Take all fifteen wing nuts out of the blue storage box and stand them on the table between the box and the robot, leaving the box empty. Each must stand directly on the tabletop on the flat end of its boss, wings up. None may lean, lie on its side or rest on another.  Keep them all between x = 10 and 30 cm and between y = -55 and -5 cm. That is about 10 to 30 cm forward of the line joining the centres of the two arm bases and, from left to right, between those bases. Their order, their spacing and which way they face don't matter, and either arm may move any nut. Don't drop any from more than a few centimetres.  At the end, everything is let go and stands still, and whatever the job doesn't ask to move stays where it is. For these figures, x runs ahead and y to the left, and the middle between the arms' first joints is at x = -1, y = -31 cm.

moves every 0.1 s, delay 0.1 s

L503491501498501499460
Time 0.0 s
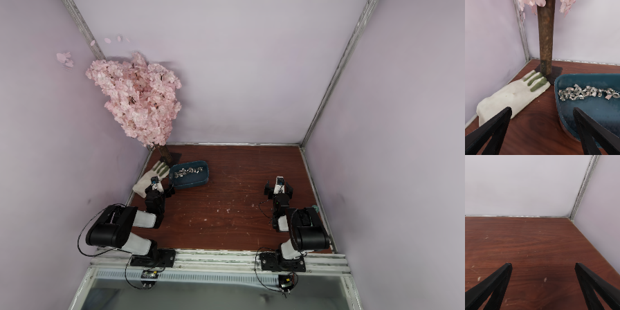C551 R563705366516522596599493485093 L396707368475524594597505525093

L507481501496501498460
L515473504493502496460
L522473507489503494471
L528493506481503493481
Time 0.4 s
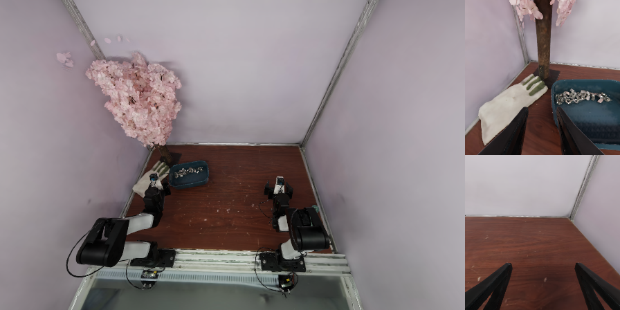C551 R563705366516522596599493485093 L400696370479525595598502521031

L530510503475502493494
L530519503472501493500
L529518504472500493500
L527517507473498494500
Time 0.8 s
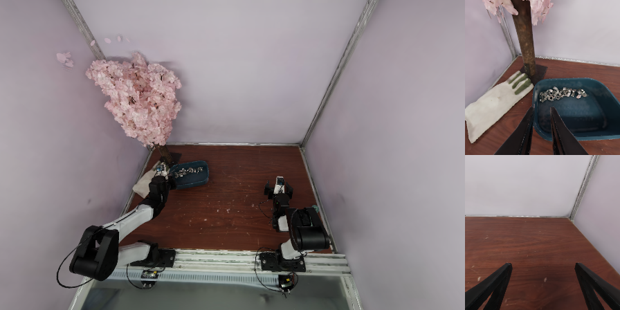C551 R563705366516522596599493485093 L412695374487545588599499515026

L526517508474498494500
L524516510474497494500
L522514512474497494500
L521513515473498494500
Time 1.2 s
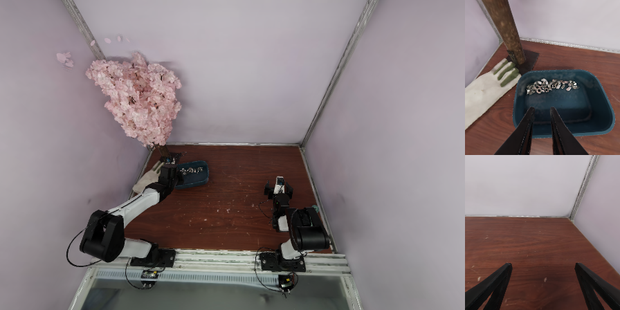C551 R563705366516522596599493485093 L420698381489566575599498516026

L519512515473498495500
L512512506478498496500
L508512503480498497500
L505512501481498498500
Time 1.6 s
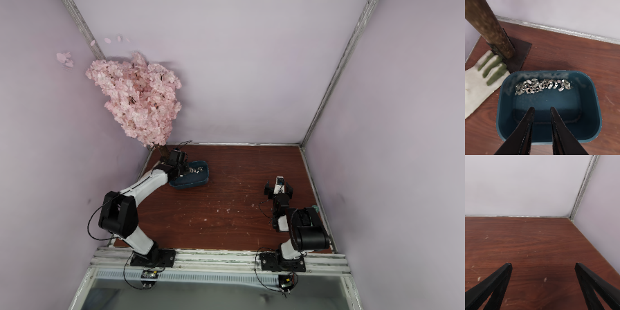C551 R563705366516522596599493485093 L426700387491580560598497518026

L505508507484498498500
L504507505486498499500
L501506501487498499500
L499505501489498499500
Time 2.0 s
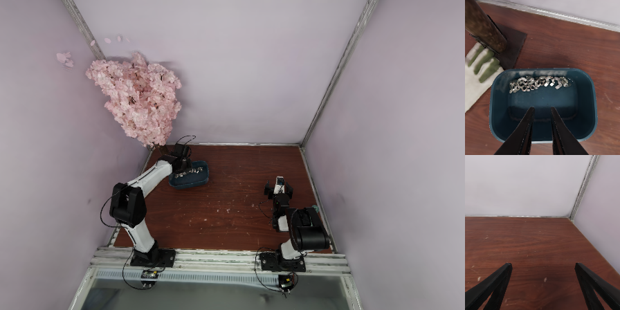C551 R563705366516522596599493485093 L429701391493587549598498518026

L498505502490498500500
L497505503490498500500
L497505504491497500500
L496504502492497500500
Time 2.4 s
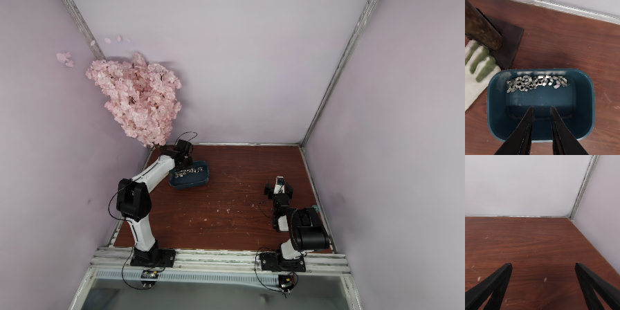C551 R563705366516522596599493485093 L430702394493590543598499518026

L495504498494498500500
L495503497495498500500
L495502497496498500500
L495502499497498501500
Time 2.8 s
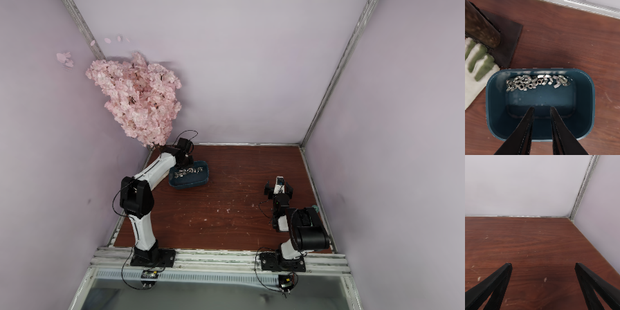C551 R563705366516522596599493485093 L430702394493592540598499519026

L495502500
L495502500
L495502500
L495501500
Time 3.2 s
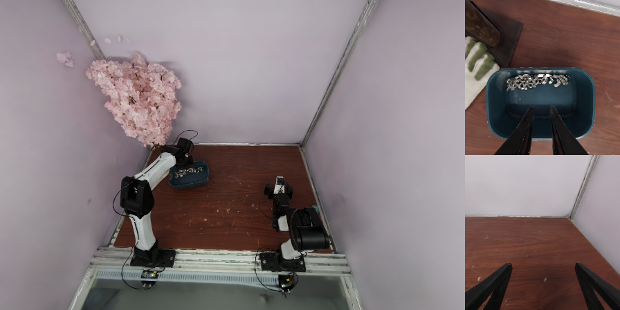C551 R563705366516522596599493485093 L430702393493592539598500519026

L495501501
L495501501
L495501501
L496501501
L496502501
L495501501
L495501500
L495501501
L495501501
L495502500
L496501501
L495501500
L495501501
L495501501
L495502501
L495501501
L495501500
L492504500497502504494
L488507499495506508494
L483511498493510512500
L479512497492513515500
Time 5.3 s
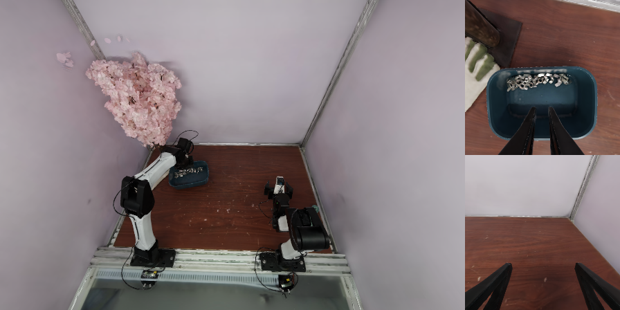C551 R563705366516522596599493485093 L430703393492592537599503514020

L477512496491515517500
L477511496491516518500
L476514496490517518500
L476516496489517518500
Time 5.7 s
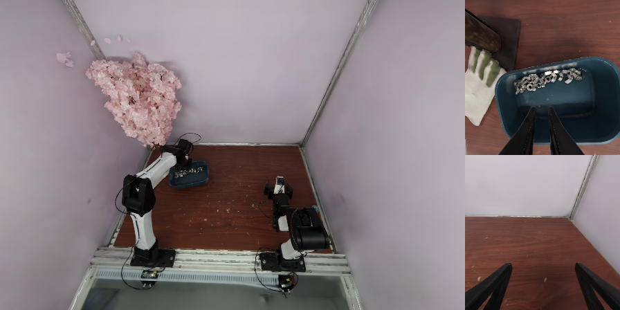C551 R563705366516522596599493485093 L425707392485593533599517498020

L478519498490514515500
L481520498492510512500
L484518499494507509500
L487517499496504507500
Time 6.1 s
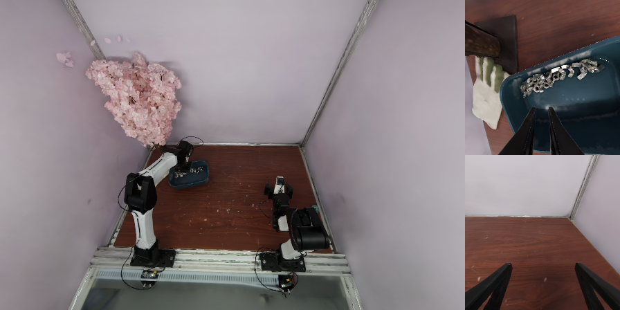C551 R563705366516522596599493485093 L422712392479593529595526485020

L488516500497502505500
L489517500497501505500
L490516501498501504500
L490516500498500504500
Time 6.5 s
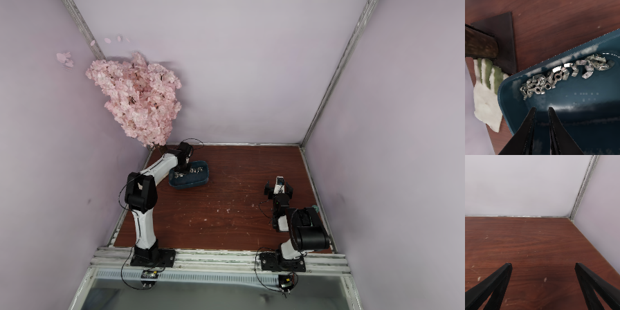C551 R563705366516522596599493485093 L421715393478593529595528482020

L491515500498500503500
L491512500498499503500
L491509500498499503500
L492508499498499503500
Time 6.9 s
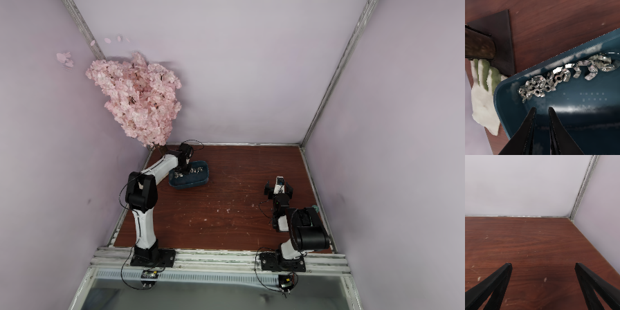C551 R563705366516522596599493485093 L421716393478593529594528482020

L492508498498499503500
L492508498498499503500
L492508498497499503500
L492507498497499503500
L492507498497499503500
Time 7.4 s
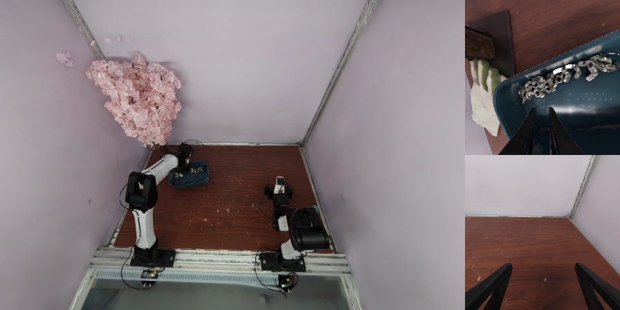C551 R563705366516522596599493485093 L421717393478593529594528482020

L492506498498499503500
L492505498498499503500
L493504498498500503500
L494504498498500503500
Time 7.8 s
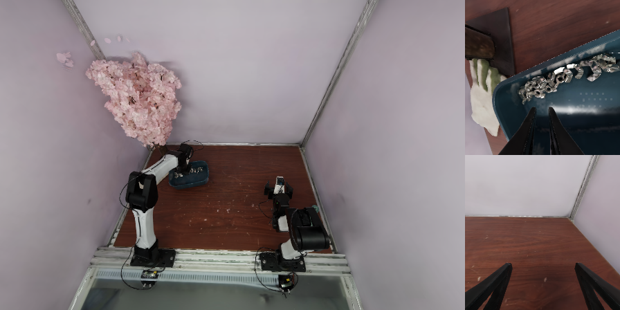C551 R563705366516522596599493485093 L420717393478593529594528482020

L494504498498500503500
L495504498498500502500
L495504498
L495504498
L495504498
L495504498
L495504498
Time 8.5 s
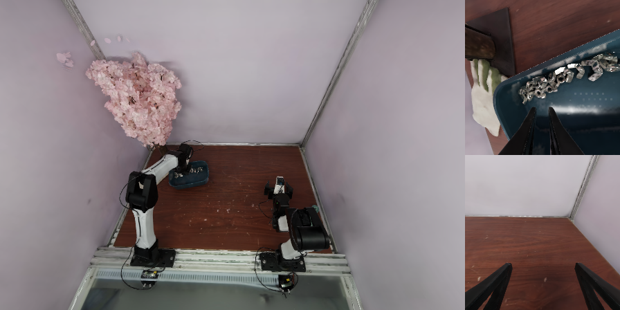C551 R563705366516522596599493485093 L419718393477593528594529482020

L496503498
L498501498
L499501498
L499501498
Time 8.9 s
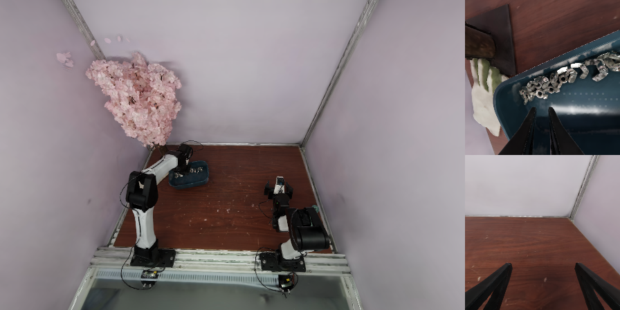C551 R563705366516522596599493485093 L419718393476593528594529482020

L499501498
L500501498
L499505499
L498510499499500499500
L497513500
L497514500
L500510502500500497500
L502509503501501497500
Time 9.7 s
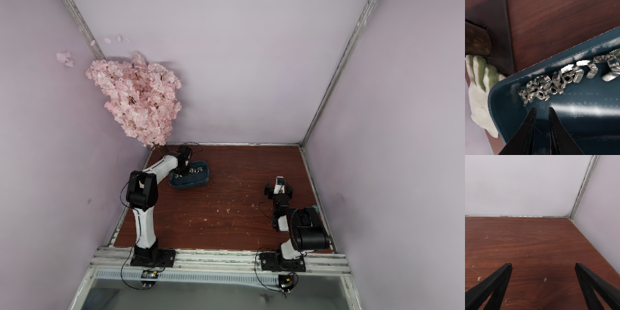C551 R563705366516522596599493485093 L417722392475593526594530482020

L503509503501501497500
L503508502501501497500
L503509502
L503509503
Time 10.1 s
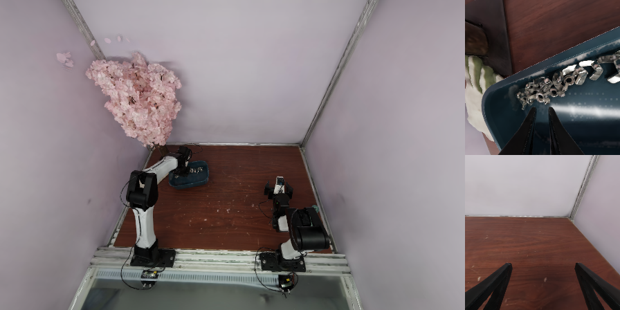C551 R563705366516522596599493485093 L416723393476593526594529482020

L503507503
L504505502
L504503501
L504503500
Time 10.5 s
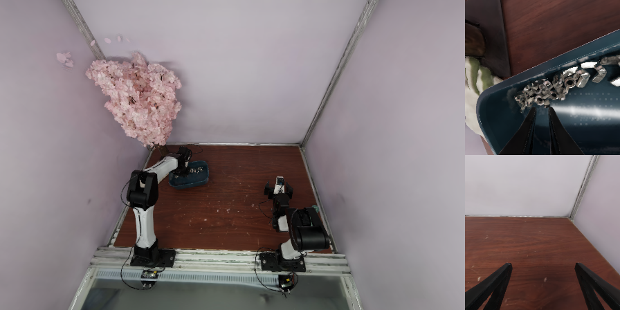C551 R563705366516522596599493485093 L416725393476593527594529482020

L504503500
L504502500
L504502501
L504501501
L504501501
L504501501
L504501501
L504502501
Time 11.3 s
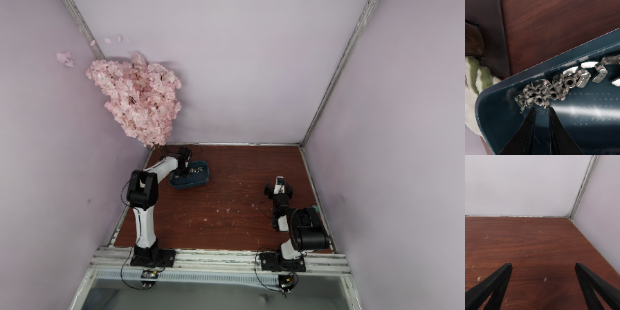C551 R563705366516522596599493485093 L416725393477594527594529482020

L503501501
L502501500
L502501500
hold
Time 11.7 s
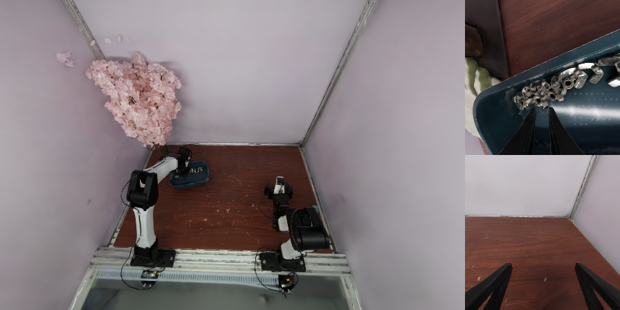C551 R563705366516522596599493485093 L417725394478594527594527481020

hold
L501503500
L501505500
L500508500
L500509500
L500509500
L500508501
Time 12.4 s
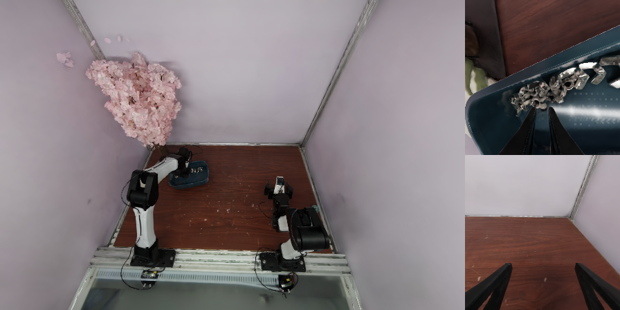C551 R563705366516522596599493485093 L417727393478594527594527481020

L500507501
L499507501
L499505501
L500504501
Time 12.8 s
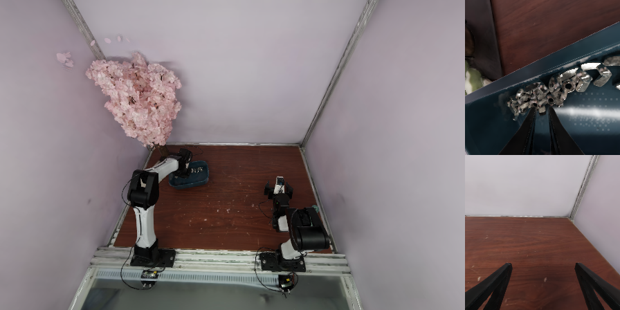C551 R563705366516522596599493485093 L417729393478594527594527481020

L500502501
hold
hold
L500501500500500500480
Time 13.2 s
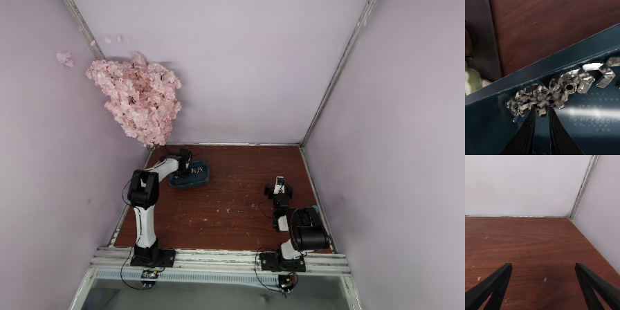C551 R563705366516522596599493485093 L417729394478594527594527481020

L500502500500500500480
L500501500500500500492
L500501500500500500492
L500501500500500500492
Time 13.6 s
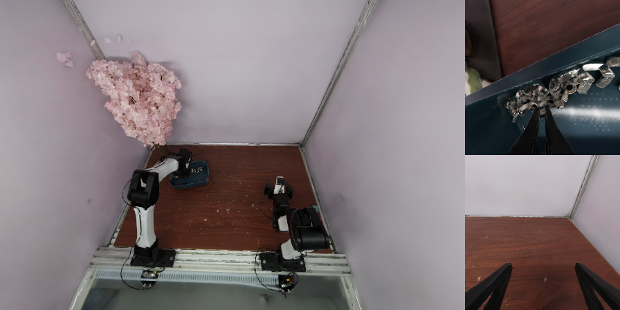C551 R563705366516522596599493485093 L417729394478594527594527481009

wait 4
L500495500
L500489500
L500481500
L500474500
L501464501
L501457502
L504451499502502499492
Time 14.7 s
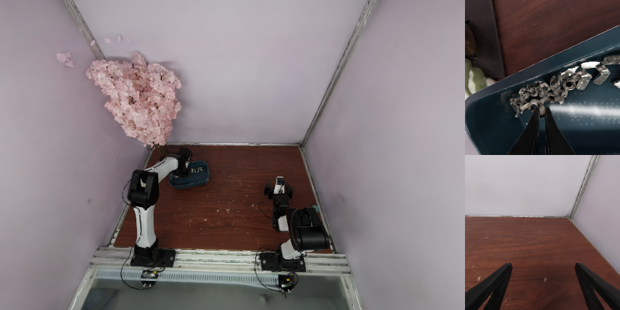C551 R563705366516522596599493485093 L417725394478594525594527481009

L506447495502503499492
L514447488502507499492
L521448485502511499492
L526453481502514499492
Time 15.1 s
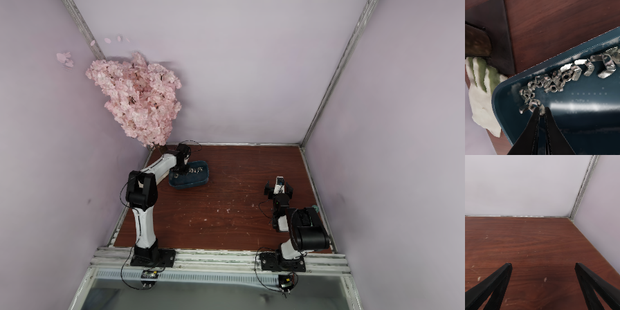C551 R563705366516522596599493485093 L417717392479595525594527477009

L532459478502516498492
L533464475501517498492
L532469473500517499492
L531471473500517499492
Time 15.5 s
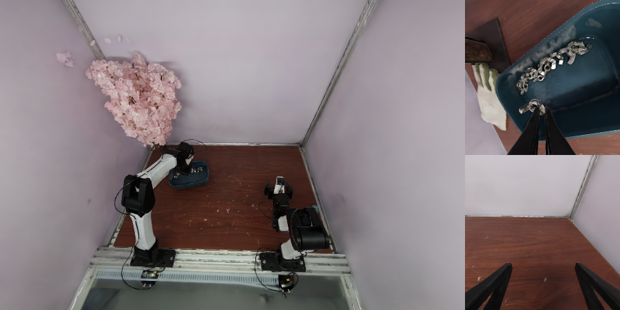C551 R563705366516522596599493485093 L427709386484595528589526463009

L531472473500517499492
L531473472501517499492
L531474472501517498492
L531477471501518498492
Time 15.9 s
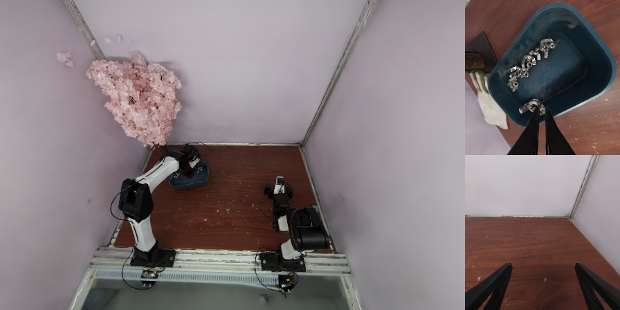C551 R563705366516522596599493485093 L436705379489595529582525448009

L531479472501518498492
L531482472501518498492
L532483472502518498492
L532486473502518498492
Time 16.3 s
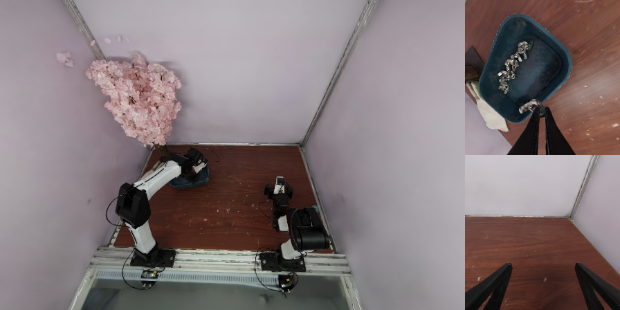C551 R563705366516522596599493485093 L445704370495596528572523434009

L532488474502518497492
L533490476503518497492
L533492477504517496492
L533493478504517496492
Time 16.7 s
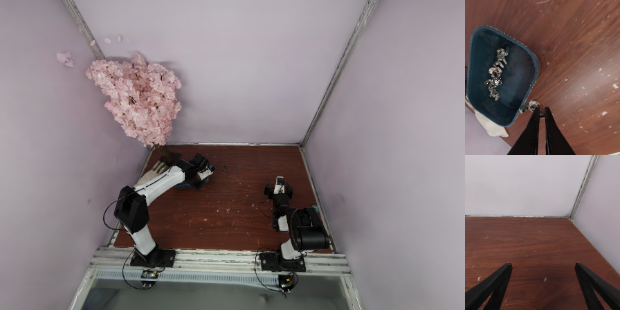C551 R563705366516522596599493485093 L453706362499596527559522422009

L533494479504517496492
L532496481504517495492
L532498481504516495492
L532499481504516495492
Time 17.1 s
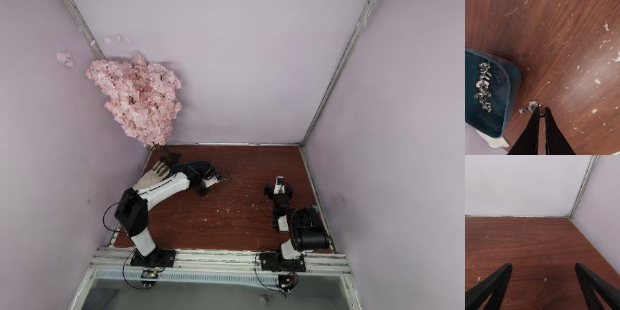C551 R563705366516522596599493485093 L461710354504597525545521413009

L533500481505516494492
L533501481505516494492
L532502482504515494492
L533502484504515494492
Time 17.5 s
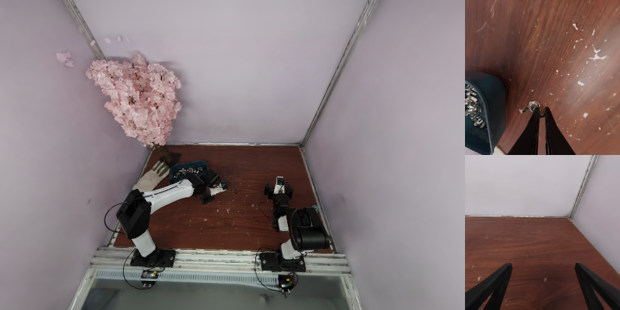C551 R563705366516522596599493485093 L469716347508597524532521407009

L533504484504515494492
L531508483503515495492
L530512483502514496492
L526516487502512496492
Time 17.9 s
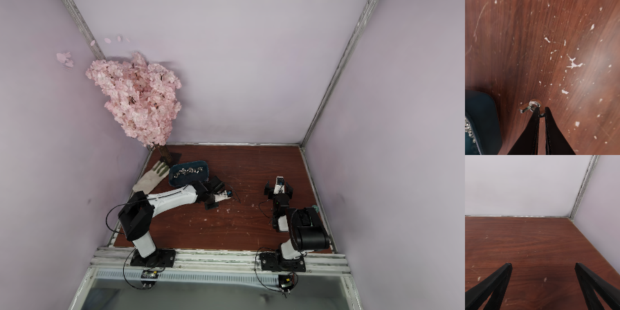C551 R563705366516522596599493485093 L476720342514596524519522404009

L522517490502509496492
L516511493501506496492
L514507497502504496492
L513505498502503496492
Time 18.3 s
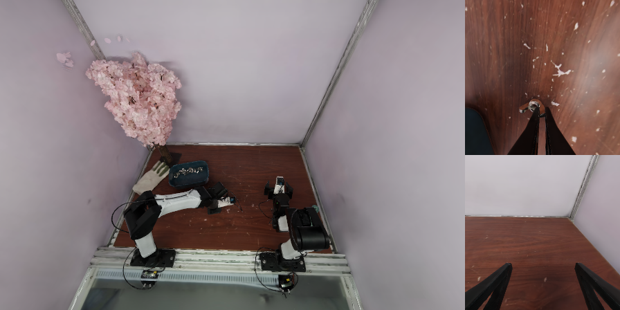C551 R563705366516522596599493485093 L479726339516596523513521403009

L511507498501503497492
L510507497501503498492
L509506497501503498492
L509504497501502497492
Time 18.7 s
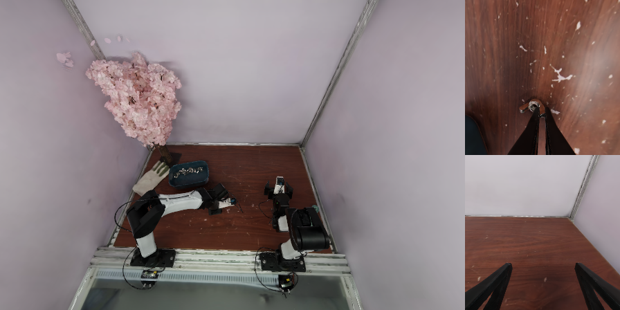C551 R563705366516522596599493485093 L480729339517596524512522403009

L508502497501502497492
L506505495
L504508494
L503508493
